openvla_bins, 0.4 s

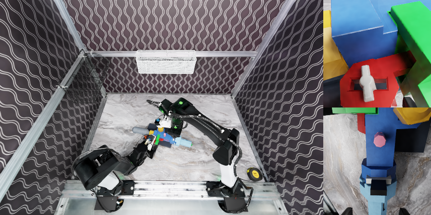R 76 145 766, 1 61 79, 29 -76 58, 45. L -52 238 883, 47 -30 83, 85 42 -33, 51. Camera 890, 0 -62 -79

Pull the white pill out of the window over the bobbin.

128 128 128 128 128 128 120 123 130 122 127 128 128 140
